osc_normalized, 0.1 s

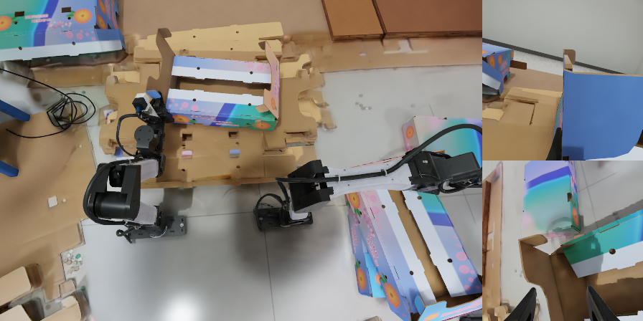R 54 -609 295, 27 -65 -71, -87 15 -47, 48. L 404 180 235, 98 -10 15, -14 -96 25, 3. Camera -151 -29 1017, 36 -6 -93, -8 -100 3

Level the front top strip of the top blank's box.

[0.043, 0.005, -0.004, -0.014, 0.037, 0.062, 0.07, 0.000, 0.000, 0.000, 0.000, 0.000, 0.000, 1.00]
